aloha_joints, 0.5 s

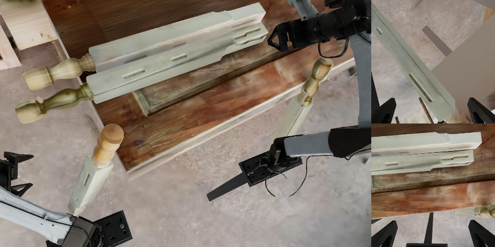R joints -12 76 97 -84 -7 -10, 272 -336 311, 48 2 -88, 0 -100 -2, 95. L joints 44 146 78 -49 38 0, 281 428 -118, 17 -69 -70, 76 -36 55, 94. Camera -47 214 896, 28 -30 -91, -39 -90 18
[0.775, 2.547, 1.358, -0.861, 0.670, -0.008, 0.99, -0.213, 1.323, 1.695, -1.464, -0.120, -0.180, 1.00]

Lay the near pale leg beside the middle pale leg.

[0.760, 3.034, 1.424, -0.679, 0.699, -0.523, 1.00, -0.213, 1.323, 1.695, -1.464, -0.120, -0.180, 1.00]
